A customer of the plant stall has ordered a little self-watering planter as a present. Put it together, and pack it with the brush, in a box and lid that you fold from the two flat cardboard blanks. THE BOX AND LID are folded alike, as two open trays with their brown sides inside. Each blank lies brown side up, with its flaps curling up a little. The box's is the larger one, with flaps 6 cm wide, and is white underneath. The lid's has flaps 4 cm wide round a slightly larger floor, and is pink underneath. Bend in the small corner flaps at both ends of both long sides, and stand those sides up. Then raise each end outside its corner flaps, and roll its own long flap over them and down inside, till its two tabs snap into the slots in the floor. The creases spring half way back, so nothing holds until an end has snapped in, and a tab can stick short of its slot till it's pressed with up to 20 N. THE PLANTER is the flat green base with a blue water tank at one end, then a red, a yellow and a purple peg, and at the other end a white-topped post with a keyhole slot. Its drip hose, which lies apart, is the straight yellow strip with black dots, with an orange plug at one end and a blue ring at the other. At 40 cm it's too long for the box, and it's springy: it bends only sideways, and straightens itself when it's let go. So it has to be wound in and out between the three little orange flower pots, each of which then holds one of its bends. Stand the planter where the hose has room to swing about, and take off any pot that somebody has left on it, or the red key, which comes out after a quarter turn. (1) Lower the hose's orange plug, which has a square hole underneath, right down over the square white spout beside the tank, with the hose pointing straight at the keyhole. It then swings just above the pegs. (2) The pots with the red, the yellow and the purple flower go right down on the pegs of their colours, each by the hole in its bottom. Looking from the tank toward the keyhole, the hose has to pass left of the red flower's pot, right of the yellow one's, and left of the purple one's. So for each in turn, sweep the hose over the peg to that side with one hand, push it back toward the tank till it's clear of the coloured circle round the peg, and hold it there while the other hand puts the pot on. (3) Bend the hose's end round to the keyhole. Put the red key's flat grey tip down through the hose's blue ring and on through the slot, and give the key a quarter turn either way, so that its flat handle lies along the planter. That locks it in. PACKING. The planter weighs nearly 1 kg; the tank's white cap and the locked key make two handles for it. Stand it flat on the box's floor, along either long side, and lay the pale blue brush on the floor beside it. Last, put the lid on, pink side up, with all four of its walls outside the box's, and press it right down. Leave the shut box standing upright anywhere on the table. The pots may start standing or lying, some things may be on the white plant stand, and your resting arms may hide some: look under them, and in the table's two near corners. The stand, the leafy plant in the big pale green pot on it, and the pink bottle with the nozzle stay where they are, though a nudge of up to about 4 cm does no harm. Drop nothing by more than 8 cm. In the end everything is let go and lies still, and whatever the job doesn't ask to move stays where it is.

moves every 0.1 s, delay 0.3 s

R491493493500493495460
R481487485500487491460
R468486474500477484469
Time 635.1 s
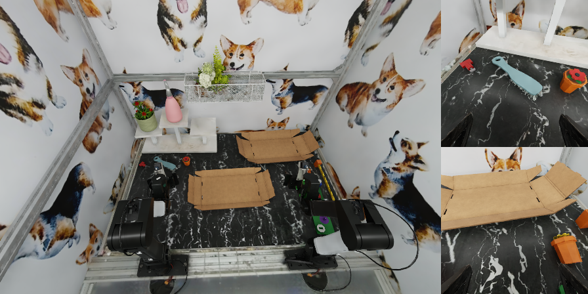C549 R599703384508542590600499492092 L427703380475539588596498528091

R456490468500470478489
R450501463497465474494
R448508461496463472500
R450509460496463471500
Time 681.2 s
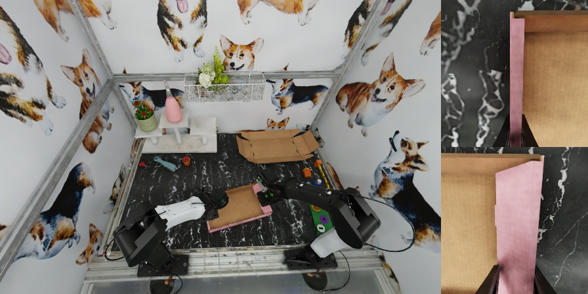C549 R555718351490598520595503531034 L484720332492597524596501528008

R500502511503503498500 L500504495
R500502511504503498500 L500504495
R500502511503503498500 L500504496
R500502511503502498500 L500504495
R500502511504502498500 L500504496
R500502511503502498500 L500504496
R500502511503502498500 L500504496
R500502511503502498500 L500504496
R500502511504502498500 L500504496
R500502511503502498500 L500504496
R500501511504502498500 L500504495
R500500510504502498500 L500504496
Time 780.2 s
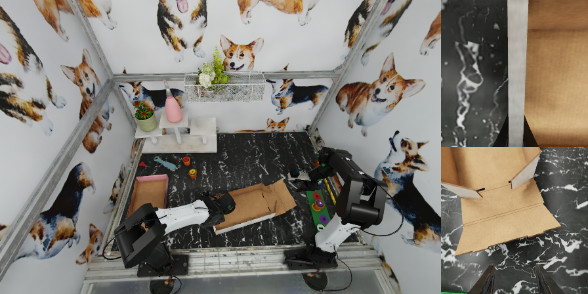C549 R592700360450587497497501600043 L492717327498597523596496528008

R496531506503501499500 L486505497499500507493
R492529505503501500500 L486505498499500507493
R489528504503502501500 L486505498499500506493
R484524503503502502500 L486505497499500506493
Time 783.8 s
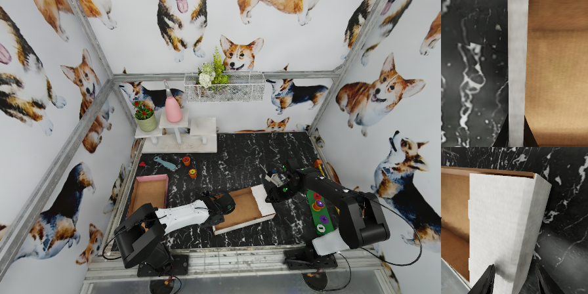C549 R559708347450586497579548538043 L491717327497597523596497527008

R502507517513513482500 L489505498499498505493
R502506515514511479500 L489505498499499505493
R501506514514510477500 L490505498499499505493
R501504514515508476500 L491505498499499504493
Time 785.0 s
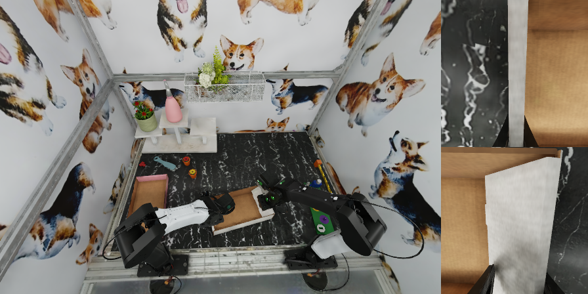C549 R555715345492598516595503531044 L490717327495597523596499527008

R500494515508503500500 L493505498499499503493
R500494515508503500500 L493505498499499503493
R500495515508503500500 L493505498499499503493
R500495515507503500500 L493505498499499503493
R500495515507503500500 L493505498499499503493
R500494515508503500500 L493505498499499503493
R500494515508503500500 L493505498499499503493
R500495515507503500500 L493505498499499503493
R500495515507503500500 L493505498499499503493
R500494515508503500500 L493505498499499503493
R500494515508503500500 L493505498499499503493
R500495515508503500500 L493505498499499503493
R500495515507503500500 L493505498499499503493
R500494515508503500500 L493505498499499503493
R500494515508503500500 L493505498499499503493
R500494515508503500500 L493505498499499503493
R500495515508503500500 L493505498499499503493
R500495515508503500500 L493505498499499503493
R500495514507503500500 L493505498499499503493
R503497515507503500460 L493505498499499503493
R506499516507503500460 L493505498499499503493
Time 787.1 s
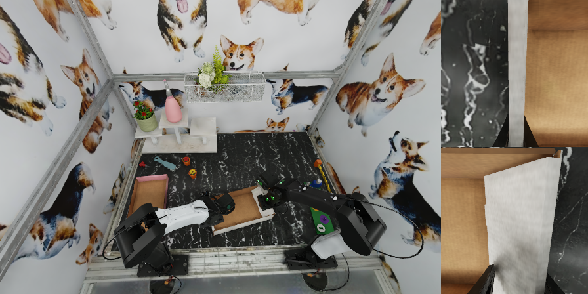C549 R555715345492598516595502530044 L490717327495597523596499527008

R505501514506502502477 L494505498
R502503512505500503493 L497505498
R504504512505500503493 L497505498
R505505512505499503493 L497505498
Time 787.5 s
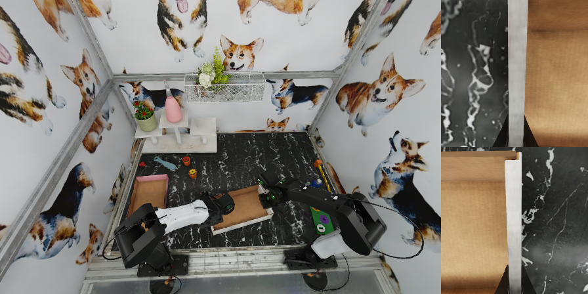C549 R558715347496598519596499528009 L489717327493597523596500528008

R506509507503499501493 L497505498
R508512503502499499493 L497505498
R508512503 L497505498
R508512504 L497505498
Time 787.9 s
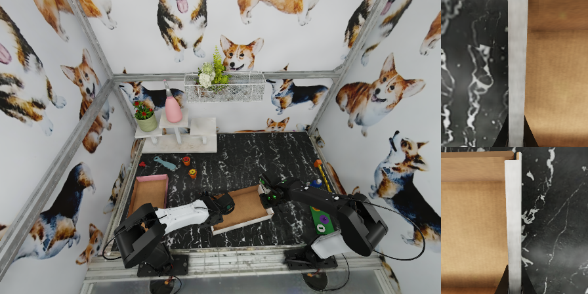C549 R558715347493598518596501528009 L489717327493597523596500528008

R508512504 L497505498
R508512504 L497505498
R508512504 L497505498
R508512504 L497505498
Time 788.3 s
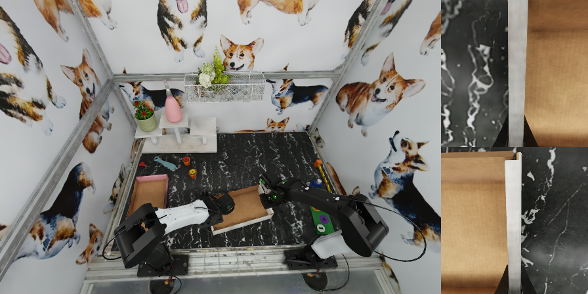C549 R558715347492598518596502528009 L489717327493597523596500528008

R508512504 L497505498
R508512503 L497505498
R504506502501500499540 L497505498
R500499500500500500540 L497505498
R499483500500501501540 L497505498
R498465502501501502540 L497505498
R499449506503501502539 L497505498
R501441506504501502520 L497505498
R521445506503501501500 L497505498
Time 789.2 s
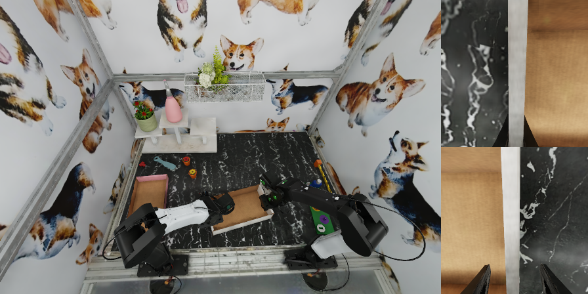C549 R559715345494599515596502528062 L489717327493597523596500528008

R540453505 L497505498
R560467504500503499500 L497505498
R565476501500503498500 L497505498
R566490496500504498500 L497495499
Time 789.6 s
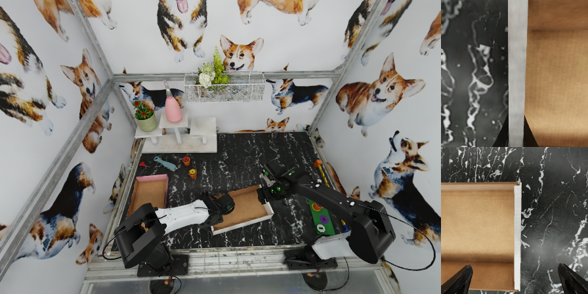C549 R560699348491598518596504528091 L489717327493597523596500528008

R564500494501504499500 L497484500
R564508492502506499500 L496482522499501501493
R564513491501506499500 L496480544499503501493
R563513494502506498500 L499484563501505499493
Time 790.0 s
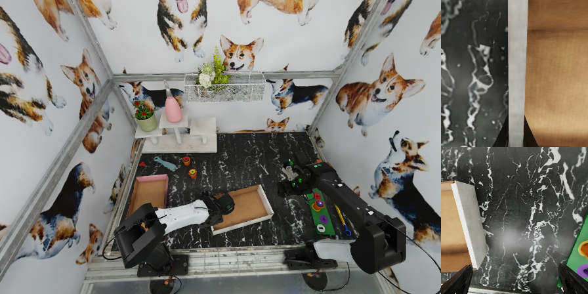C549 R582692349494598517599503517091 L489717327493597523596501528008

R564512497504506498500 L504489569501509498493
R564514500504506498500 L508491571502511497493
R564517501504506497500 L509491574502512496493
R545525506504502497500 L509491575503512496493
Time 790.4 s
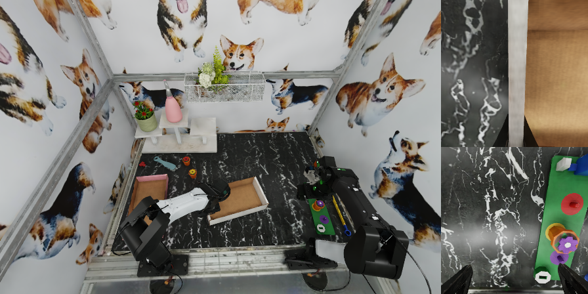C549 R604697345497599515600503502091 L484715339489597520596505529008

R527529509505498497500 L508491575503511496493
R511520511505496497500 L508490575503511496493
R508509511505497497500 L507489574503511496493
R507500511506498497500 L506489573503510497493
